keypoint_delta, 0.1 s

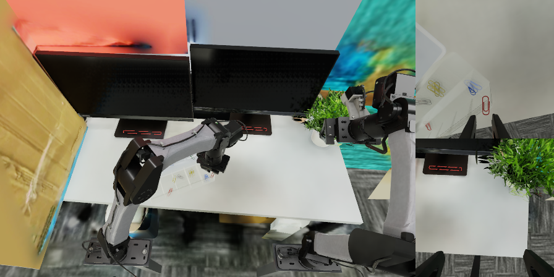R 385 517 373, 1 88 47, 100 -1 -2, 92. L 27 756 374, 0 100 0, 92 0 -39, 20. Camera 838, 1 82 57, 100 -1 0

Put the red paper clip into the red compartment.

R500500500 L502511501502499495494499499
